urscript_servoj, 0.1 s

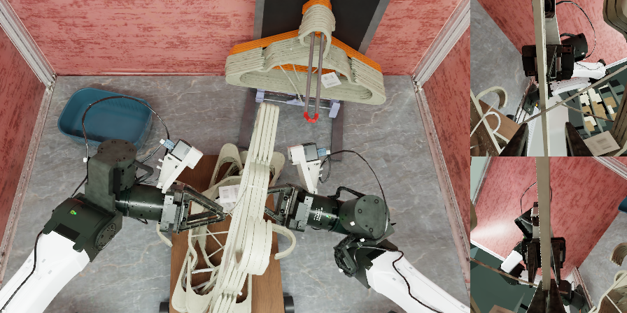R joints 29 69 32 53 -49 72, 233 -30 315, 18 97 17, 51 6 -86, 5. L joints -25 69 57 -17 67 -31, 205 34 310, -9 -98 -19, -53 -11 84, 39. Camera 10 7 913, 45 -1 -89, -1 -100 1
servoj([0.5067, 1.2081, 0.5580, 0.9283, -0.8612, 1.2610]) # right
rq_move(240) # right
servoj([-0.4429, 1.2109, 1.0016, -0.2937, 1.1695, -0.5441]) # left
rq_move(147) # left

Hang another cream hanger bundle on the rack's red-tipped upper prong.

servoj([0.5144, 1.2745, 0.5295, 0.9441, -0.7164, 1.2988]) # right
rq_move(255) # right
servoj([-0.3316, 1.2076, 1.1521, -0.7160, 1.2456, -0.1778]) # left
rq_move(146) # left
